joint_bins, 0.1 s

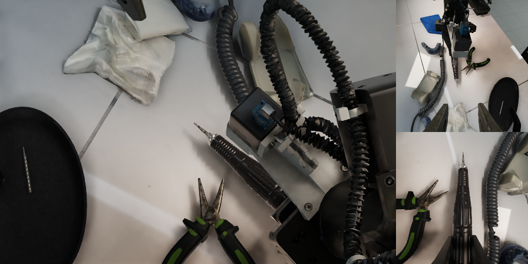R joints 45 94 42 -11 -12 -27, 220 -43 26, 17 46 -87, 96 -27 5, 22. L joints -14 113 91 -86 47 103, 275 112 157, -38 -66 -65, -91 39 14, 36. Camera -24 -77 753, 34 17 -93, 47 -88 1

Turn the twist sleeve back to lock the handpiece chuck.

127 129 128 129 127 128 0 128 128 128 128 128 128 96
